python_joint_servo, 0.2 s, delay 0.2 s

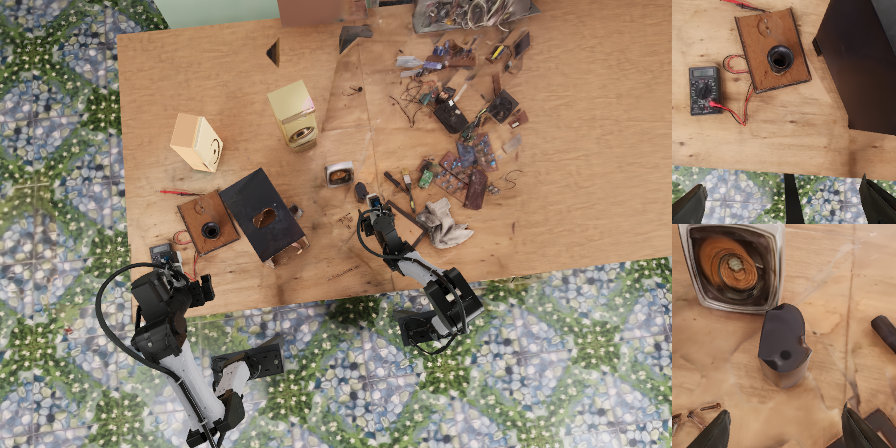R joints 22 102 41 26 12 7, 422 -176 63, 82 12 -56, 15 -99 1, 66. L joints 13 77 99 -84 7 11, 273 353 318, 48 -1 -88, 0 -100 1, 92. Camera 157 -2 1307, 19 -4 -98, -20 -98 0
right.servo_j([0.377, 1.774, 0.710, 0.448, 0.204, 0.123])
right.gripper.move(0.066)
left.servo_j([0.224, 1.336, 1.721, -1.473, 0.122, 0.199])
left.gripper.move(0.092)

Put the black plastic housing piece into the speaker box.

right.servo_j([0.342, 2.011, 0.884, 0.509, 0.165, 0.099])
right.gripper.move(0.068)
